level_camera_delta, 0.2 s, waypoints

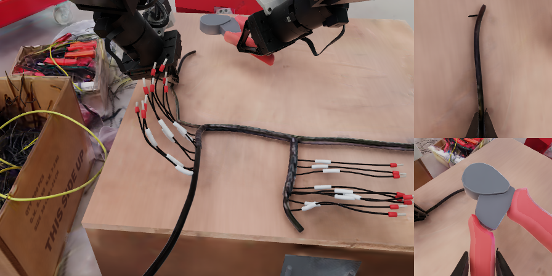R 75 305 594, -50 65 57, 76 0 65, 27. L -63 362 571, 38 83 40, 92 -31 -23, 4. Camera 379, 0 67 75, 100 0 0

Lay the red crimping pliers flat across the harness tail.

R473529490495491501473 L500500500500500500496
